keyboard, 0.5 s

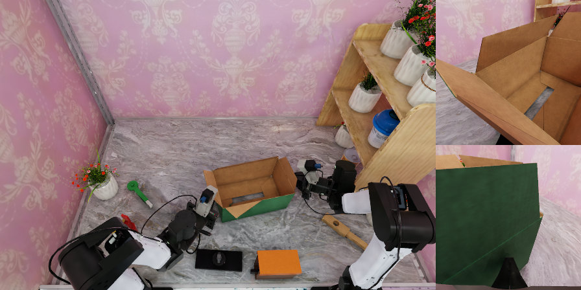R 244 784 482, -88 20 44, 44 -5 90, 0. L -13 773 397, 50 18 84, 85 8 -52, 0. Camera 891, 0 78 62, 100 0 0

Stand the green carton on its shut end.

R> d6 f5 w1 e2 L> a7 f5
